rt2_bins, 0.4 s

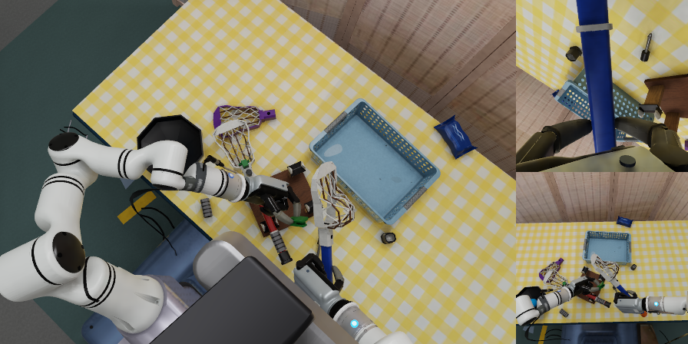R 315 -133 191, 70 -5 -71, -38 82 -43, 21, tips -10 78 127, -9 124 134, -15 89 80, -33 88 75, -52 93 72. L 339 -10 213, -19 -98 4, 68 -16 -72, 14, tips -7 81 127, -5 121 134, 5 90 80, 22 91 75, 41 97 72. Camera 210 -18 1110, 17 16 -97, 67 -74 0

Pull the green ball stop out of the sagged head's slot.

0 128 128 128 128 128 128 255 128 128 128 128 128 128 128 128 128 128 128 128 128 128 128 102 144 145 79 157 125 255 128 128 128 128 128 128 128 128 128 128 128 128 128 128 128
